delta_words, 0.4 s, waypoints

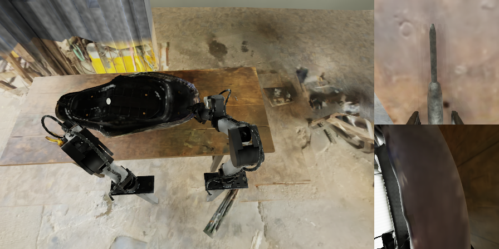R 18 880 532, -77 46 45, 39 89 -23, 43. L -493 971 345, -15 99 4, 27 0 96, 32. Camera 989, 0 89 46, 100 0 0

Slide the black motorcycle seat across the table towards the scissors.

R right 2 down 6 away 3 tipnear 1 cw 1 tipright 1 close 43 L up 2 near 1 tipaway 0 open 1
